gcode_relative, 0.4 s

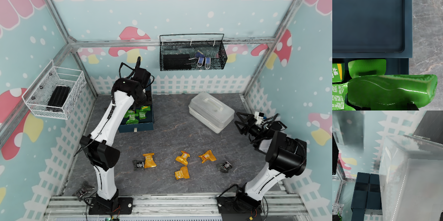R 413 -373 143, 81 58 -9, 4 -21 -98, 90. L 422 153 273, 48 -6 -88, 9 -99 12, 30. Camera -119 45 883, 63 0 -78, -1 -100 0

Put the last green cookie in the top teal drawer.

T1 G91 G1 X0.0 Y0.0 Z0.0 A0.0 B0.0 C0.0 S90.1
T2 G91 G1 X0.0 Y9.4 Z-56.8 A2.0 B6.0 C0.8 S0.0
